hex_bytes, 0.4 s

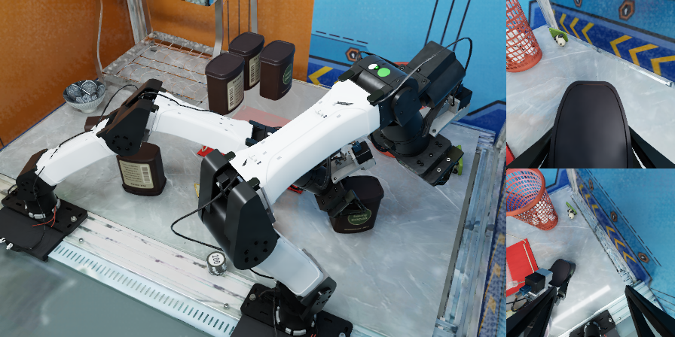R 277 527 582, 47 82 32, 56 0 -83, 93. L 213 721 687, 79 60 13, 17 0 -99, 71. Camera 807, 0 68 73, 100 0 0

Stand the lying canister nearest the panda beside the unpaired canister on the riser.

80080080080080080004594779C6858477C975CAFE
